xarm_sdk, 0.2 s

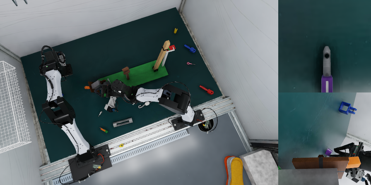R 330 132 93, 44 77 -45, -1 51 86, 91. L 552 303 36, 33 -5 -94, -15 -99 0, 35. Camera 9 12 1093, 23 -8 -97, -34 -94 0
right.set_servo_cartesian([330.2, 131.6, 92.5, 117.8, 13.3, 157.2])
right.set_gripper_position(847)
left.set_servo_cartesian([552.0, 303.4, 36.0, -180.0, -19.7, -8.7])
left.set_gripper_position(328)

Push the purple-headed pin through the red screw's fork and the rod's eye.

right.set_servo_cartesian([330.2, 131.7, 92.6, 117.7, 13.3, 157.1])
right.set_gripper_position(845)
left.set_servo_cartesian([553.6, 304.0, 24.1, -180.3, -19.2, -8.0])
left.set_gripper_position(337)
